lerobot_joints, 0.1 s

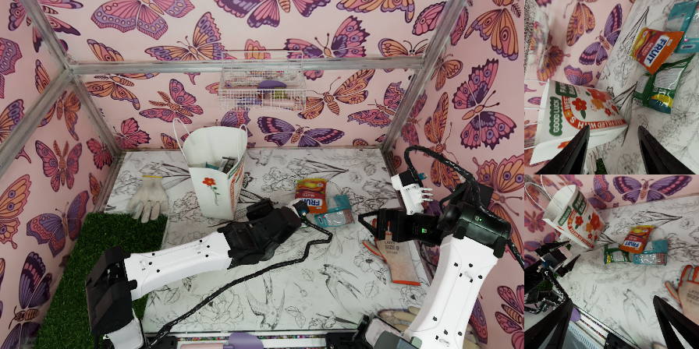R joints -34 66 83 -90 -49 -35, 223 -303 315, 59 52 -62, 30 -85 -42, 94. L joints -65 102 84 -27 -47 23, 309 -53 219, 86 -12 -50, -50 -45 -74, 58. Camera -112 -30 898, 63 -1 -78, -2 -100 0
{"right_j1.pos": -33.7, "right_j2.pos": 65.9, "right_j3.pos": 83.2, "right_j4.pos": -89.6, "right_j5.pos": -49.0, "right_j6.pos": -34.5, "right_grip.pos": 100, "left_j1.pos": -65.0, "left_j2.pos": 101.7, "left_j3.pos": 83.5, "left_j4.pos": -27.2, "left_j5.pos": -46.9, "left_j6.pos": 23.2, "left_grip.pos": 62}

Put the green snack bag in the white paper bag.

{"right_j1.pos": -33.7, "right_j2.pos": 65.9, "right_j3.pos": 83.2, "right_j4.pos": -89.6, "right_j5.pos": -49.0, "right_j6.pos": -34.5, "right_grip.pos": 100, "left_j1.pos": -68.2, "left_j2.pos": 106.8, "left_j3.pos": 82.1, "left_j4.pos": -23.1, "left_j5.pos": -53.0, "left_j6.pos": 23.7, "left_grip.pos": 62}
